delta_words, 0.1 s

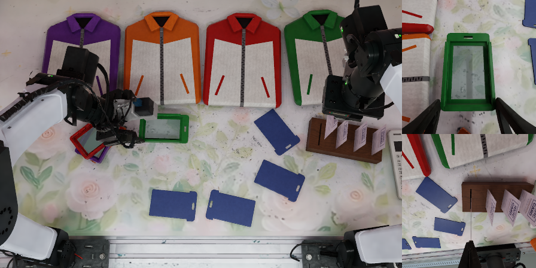R 262 712 267, 0 100 -1, 98 0 -20, 0. L -146 805 276, 63 77 -1, -2 1 -100, 66. Camera 872, -1 95 30, 100 1 0

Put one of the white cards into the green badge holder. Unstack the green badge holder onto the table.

R right 0 close 1 L right 32 away 2 tipnear 1 cw 13 tipright 2 close 10
